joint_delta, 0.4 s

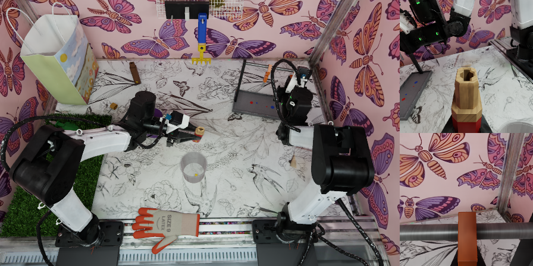R joints -3 101 41 54 9 1, 481 -361 181, 97 -22 -10, -22 -98 -1, 10. L joints -31 101 50 26 66 34, 265 -31 178, -14 -98 -16, -97 16 -18, 20. Camera -93 -21 849, 47 -2 -88, -2 -100 2

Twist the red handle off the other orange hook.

R501499499498499500527 L500500500500500500497
